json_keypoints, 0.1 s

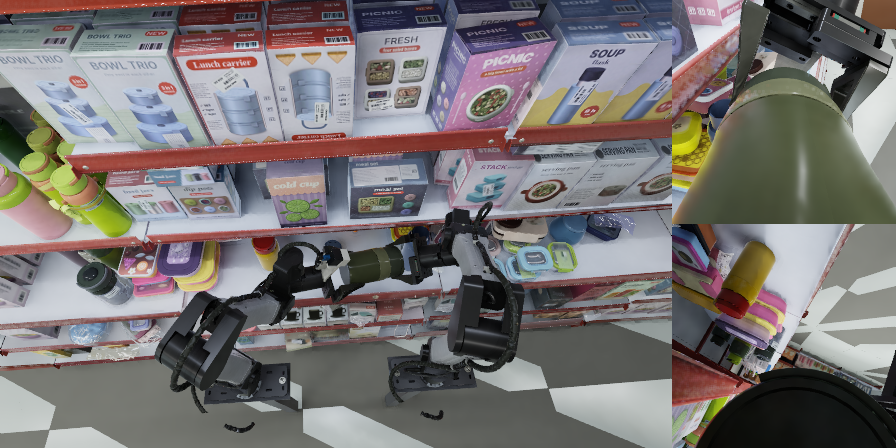R 260 -156 313, 19 78 -60, -89 -11 -43, 80. L 235 -52 332, 23 -95 -22, -97 -23 -2, 85. Camera -119 -1 1181, 50 -1 -87, -5 -100 -2
{"right": {"points": [237.0, -249.4, 385.0, 304.5, -150.1, 334.9, 214.7, -161.7, 291.7]}, "left": {"points": [207.9, 62.1, 357.9, 183.7, -63.9, 331.2, 286.3, -39.9, 333.0]}}

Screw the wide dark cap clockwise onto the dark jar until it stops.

{"right": {"points": [232.5, -241.4, 387.8, 286.6, -138.3, 338.0, 212.7, -147.2, 305.5]}, "left": {"points": [205.2, 55.6, 364.9, 196.7, -62.2, 317.0, 268.1, -55.2, 363.2]}}
